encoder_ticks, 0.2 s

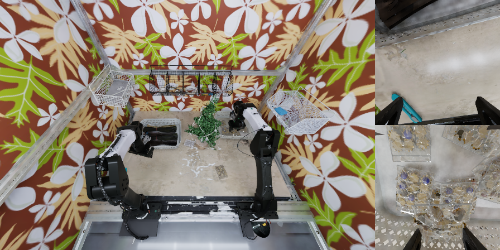R joints 3 141 134 -78 2 -3, 494 -287 73, 7 -3 -100, 10 -99 4, 52. L joints 7 94 70 -66 0 20, 285 338 98, -1 1 -100, -25 -97 0, 90. Camera -47 67 800, 63 0 -78, 0 -100 0
2077,3656,3574,1158,2072,2009,52,2130,3121,2841,1303,2048,2272,90

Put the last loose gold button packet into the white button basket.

2068,3723,3620,1169,2060,2024,39,2130,3121,2841,1303,2048,2272,90
